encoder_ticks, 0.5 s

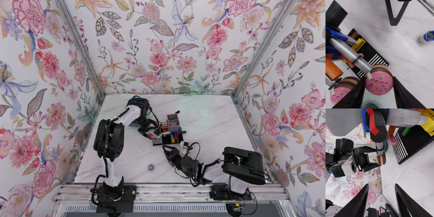R joints 71 99 23 63 27 93, 199 47 111, 71 68 -21, -11 -18 -98, 55. L joints -18 110 84 -66 28 114, 305 126 99, -18 -42 -89, -77 63 -14, 58. Camera -124 71 882, 63 -1 -77, 0 -100 1
2853,3179,2309,2769,2351,3109,55,1847,3300,3003,1292,2361,3349,58

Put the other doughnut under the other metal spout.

2853,3179,2309,2769,2351,3109,55,1820,3312,3029,1290,2361,3318,56
